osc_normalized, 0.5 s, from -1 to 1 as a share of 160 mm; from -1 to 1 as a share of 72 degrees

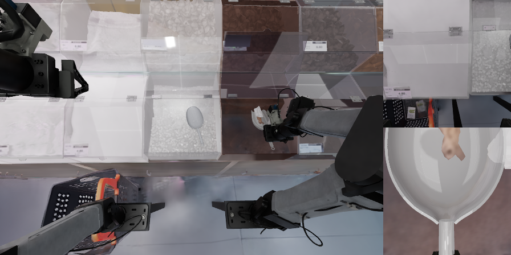R 295 -357 69, 23 -6 -97, 1 -100 6, 12. L 277 271 415, 48 0 -88, -2 -100 -2, 92. Camera 51 -3 671, 43 -2 -90, -2 -100 2

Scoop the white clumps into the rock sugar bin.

[-0.010, 0.011, -0.015, 0.033, -0.206, 0.008, 1.00, 0.000, 0.000, 0.000, 0.000, 0.000, 0.000, -1.00]
